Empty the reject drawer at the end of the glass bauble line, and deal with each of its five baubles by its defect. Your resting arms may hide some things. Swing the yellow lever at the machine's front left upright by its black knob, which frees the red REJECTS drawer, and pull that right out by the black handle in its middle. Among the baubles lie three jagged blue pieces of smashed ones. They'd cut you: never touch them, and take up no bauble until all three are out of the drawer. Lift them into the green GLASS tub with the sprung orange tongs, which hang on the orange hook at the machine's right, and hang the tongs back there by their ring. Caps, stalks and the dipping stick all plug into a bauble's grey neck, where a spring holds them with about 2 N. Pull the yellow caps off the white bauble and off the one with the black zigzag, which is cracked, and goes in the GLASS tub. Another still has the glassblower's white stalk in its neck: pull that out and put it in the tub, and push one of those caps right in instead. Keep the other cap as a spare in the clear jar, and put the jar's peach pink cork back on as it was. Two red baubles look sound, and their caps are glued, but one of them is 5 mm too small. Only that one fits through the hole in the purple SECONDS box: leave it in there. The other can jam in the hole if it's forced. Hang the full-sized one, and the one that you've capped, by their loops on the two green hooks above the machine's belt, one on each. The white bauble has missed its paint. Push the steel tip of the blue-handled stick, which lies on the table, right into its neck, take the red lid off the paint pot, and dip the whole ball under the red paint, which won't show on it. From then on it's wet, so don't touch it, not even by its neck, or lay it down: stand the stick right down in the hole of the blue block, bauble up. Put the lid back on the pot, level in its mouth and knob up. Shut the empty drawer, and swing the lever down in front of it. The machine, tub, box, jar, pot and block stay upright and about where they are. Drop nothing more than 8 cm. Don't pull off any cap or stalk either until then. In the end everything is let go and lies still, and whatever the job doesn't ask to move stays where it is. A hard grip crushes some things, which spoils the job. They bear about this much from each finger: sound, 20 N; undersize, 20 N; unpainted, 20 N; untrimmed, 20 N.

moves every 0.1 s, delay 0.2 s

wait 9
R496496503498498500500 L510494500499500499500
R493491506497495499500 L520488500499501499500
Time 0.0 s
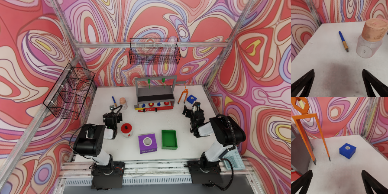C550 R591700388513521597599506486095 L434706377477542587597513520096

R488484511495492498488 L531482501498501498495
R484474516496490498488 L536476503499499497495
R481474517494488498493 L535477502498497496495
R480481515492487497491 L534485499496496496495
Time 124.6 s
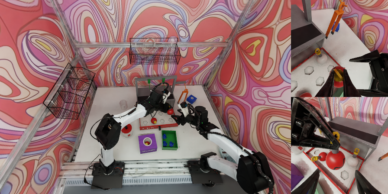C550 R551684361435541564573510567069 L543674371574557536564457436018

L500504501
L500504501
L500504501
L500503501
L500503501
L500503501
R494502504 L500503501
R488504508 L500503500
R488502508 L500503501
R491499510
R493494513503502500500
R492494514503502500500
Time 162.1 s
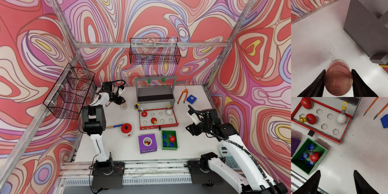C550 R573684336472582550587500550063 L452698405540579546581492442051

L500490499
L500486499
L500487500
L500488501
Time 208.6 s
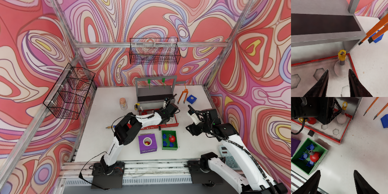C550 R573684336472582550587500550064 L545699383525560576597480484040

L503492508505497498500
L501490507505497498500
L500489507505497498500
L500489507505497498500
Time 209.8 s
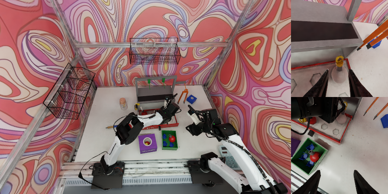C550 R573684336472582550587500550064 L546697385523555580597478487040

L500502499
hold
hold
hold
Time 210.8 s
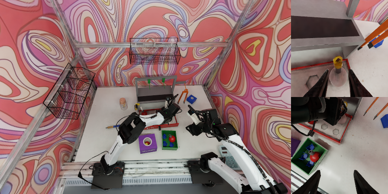C550 R573684336472582550587500550064 L548702387523556579597480487040

L502504512
L500505512
L499505512
L499503513
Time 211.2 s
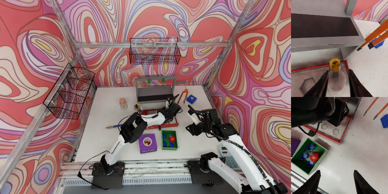C550 R573684336472582550587500550064 L550703388523556580597479487040

L500502512
L500501509
L499500507
L499500505
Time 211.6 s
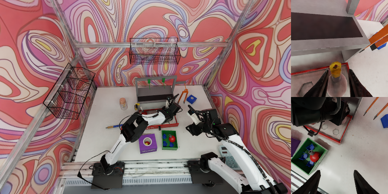C550 R573684336472582550587500550064 L550704391522556580597480487040

L499500505
L499500505
L499500505
L499500503
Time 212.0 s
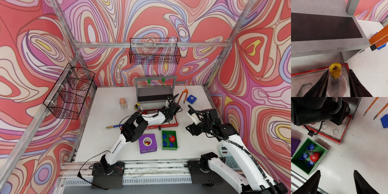C550 R573684336472582550587500550064 L550704391523556580597479487040

hold
hold
hold
hold
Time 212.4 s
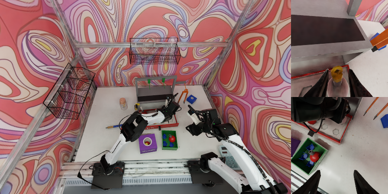C550 R573684336472582550587500550064 L550704392524556579597479486040

hold
L500500500500500500495
L500500500500500500495
L500500500500500500495
L500500500500500500495
L500500500500500500495
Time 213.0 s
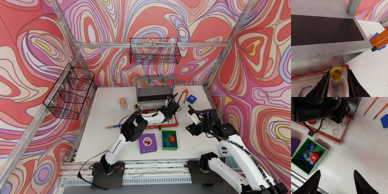C550 R573684336472582550587500550064 L550704392524556579597479486035

L500500500500500500495
L500500500500500500495
L500500500500500500495
L500500500500500500495
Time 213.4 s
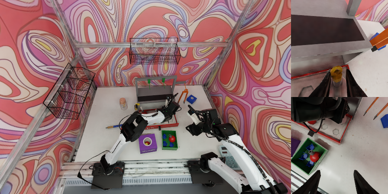C550 R573684336472582550587500550064 L550704392524556579597479486028

L500500500500500500495
L500500500500500500495
L500500500500500500495
L500500500500500500495
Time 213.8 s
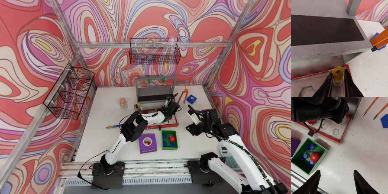C550 R573684336472582550587500550064 L550704392524556579597479486021

L500500500500500500495
L500500500500500500495
L500500500500500500495
L500494498500500500508
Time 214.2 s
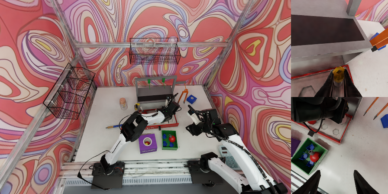C550 R573684336472582550587500550064 L550704392524556579597479486020

L501487496
L501479490
L501471485
L499464487
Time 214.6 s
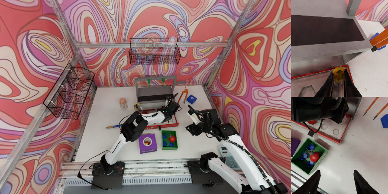C550 R573684336472582550587500550064 L550704392523556579597479486020

L499457488
L500460491
L499464494502499497500
L498470495502498497500
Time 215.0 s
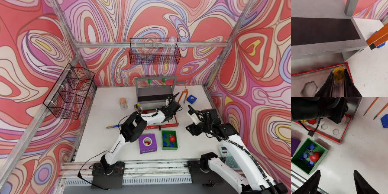C550 R573684336472582550587500550064 L550701390523558578597481485020

L498474495502498497500
L499473496502498497500
L499472496502498496500
L500474497503499496500
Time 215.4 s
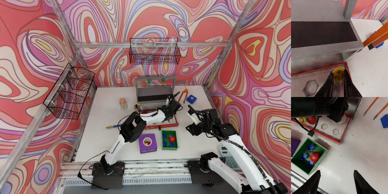C550 R573684336472582550587500550064 L550700389523559577597482485020

L500479499503499497500
L499491500
L499502501
L499507501
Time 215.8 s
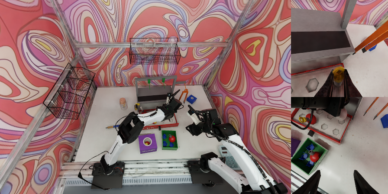C550 R573684336472582550587500550064 L550692389524556579597478485020

L500507500
L500507500
L500507500
L500507500
L500507500
L500507500
L500507500
L500507500
R494500500499500504500 L490505500497502498500
R488500499499499509500 L480503501494503496500
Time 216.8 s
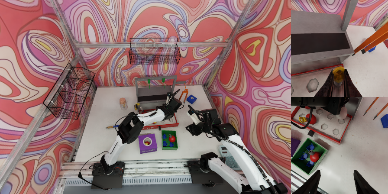C550 R573684336472582550587500550064 L550691389524555580597478486020

R477500498498499516500 L469497493490507491500
R468500497498499521500 L463476490489509485500
R472500497498499518500 L474462493494508483500
R469498497499499521500 L485455485494509479500
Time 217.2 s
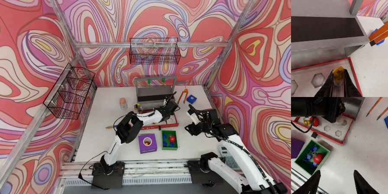C550 R570684336466580549586507550064 L543700386525563573597479485020

R466496497499500523500 L490464474492512479500
R471497497499499520500 L492479472491511484500
R469495498499499521500 L492479469490511484500
R468494499499500523500 L491476468489511483500
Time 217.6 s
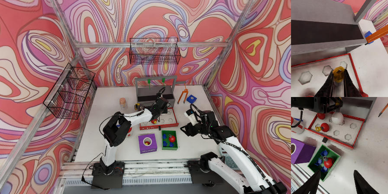C550 R561686335450573547583525550064 L533691380541564565590462481020

R471495498500499520500 L491479468490510484500
R471493498500499521500 L494475464490510484500
R470491500500499521500 L497476460490510484500
R470492499500499521500 L497479458489510484500
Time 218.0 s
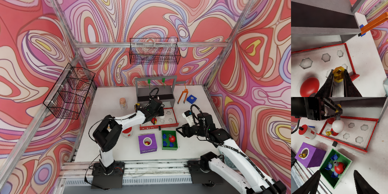C550 R553686334439564546578540549064 L529688372552564556584450479020

R471492499500499520500 L500480457490509485500
R475490500501500519500 L504481460491508487500
R477489501501500517500 L505483463493507488500
R481489501501500515500 L507484467494507490500
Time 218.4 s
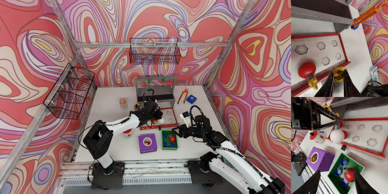C550 R546687333429554544570553548064 L527685361562562547577439480020

R483489501502499513500 L506486471495507491500
R488491501502499510500 L505486480496505492500
R490492500502499509500 L504487482497504493500
R490493499501499508500 L505487483497504494500
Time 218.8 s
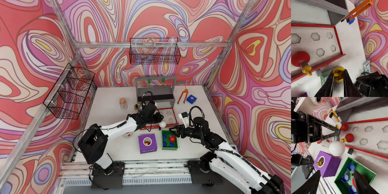C550 R542686333424547545565560547064 L528684354567561542573434480020

R490495498501498507500 L505487483498505494500
R491495498501498506500 L505487483498504494500
R491496499501499506500 L503488483498504494500
R491497498501499506500 L504487483498504494500
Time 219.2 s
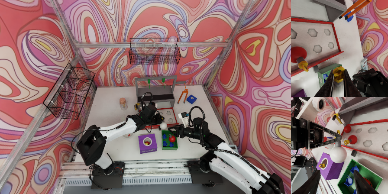C550 R540684333422543545561563547064 L529683351569561540571432481020

R492498498501499505500 L504487485499504494500
R495498500501499504500 L504487489499504494500
R497497501501500503500 L503488491499503495500
R498498500 L502488492500503495500
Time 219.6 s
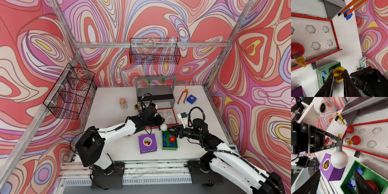C550 R538684333419539545558566548064 L529683348570560538570431481020

R498499499 L502489493500503496500
R498499499 L502488493500503496500
L502489494500503496500
L502493495500502497500
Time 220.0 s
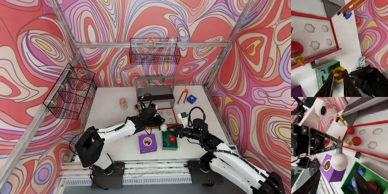C550 R538684333419538545558567548064 L529682348571559538569430481020

L501498497
hold
hold
hold
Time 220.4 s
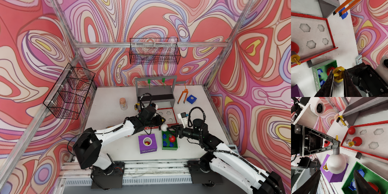C550 R537683333419537545557567548064 L530680346574557536566428479020

hold
R494504501
R488506502
R489505503
R491504507
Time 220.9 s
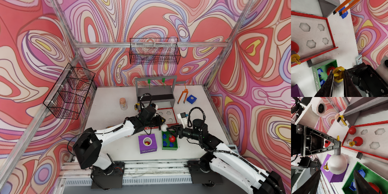C550 R535684332417537543555567549064 L530680346574557536566428479020

R493501509502503501500
R492499509503502501500
R493500508502502501500
R493499508502503501500
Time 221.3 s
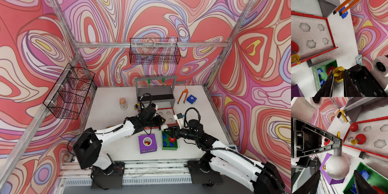C550 R532687333418539541556567548064 L530680346574557536566428479020

R494499508502503501500
R494500509502502500500
R495500509502502500500
R497498507
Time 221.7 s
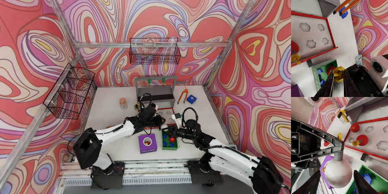C550 R529688334418538542556567548064 L530680346574557536566428479020

R498495505502502501500
R500494505502502501500
R500495504
R500496504
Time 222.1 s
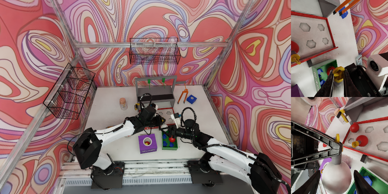C550 R528689335418539542556567548064 L530680346574557536566428479020

R500496504
R500496503
R500496503
R499497502
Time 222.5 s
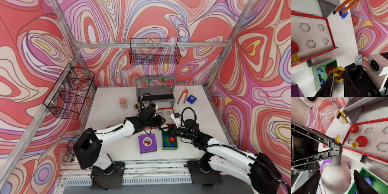C550 R528688335418538543557567548064 L530680346574557536566428479020

R499497501
R499497501
R499497501
R499497501
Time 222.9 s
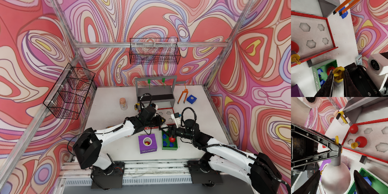C550 R529688335419538544557567548064 L530680346574557536566428479020

R499497501
R500497501
R500499500
hold
hold
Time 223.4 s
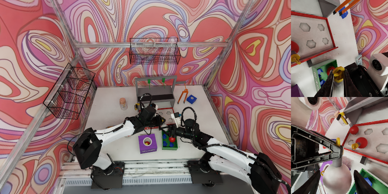C550 R528688336418538544557567548064 L530680346574557536566428479020

hold
R500501500500500500495
R500501500500500500495
R500501500500500500495
R500501500500500500495
R501501500500500500495
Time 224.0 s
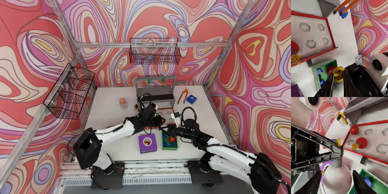C550 R528687336418537544557567548059 L530680346574557536566428479020

R501501500500500500495
R501501500500500500495
R501501500500500500495
R501501500500500500495
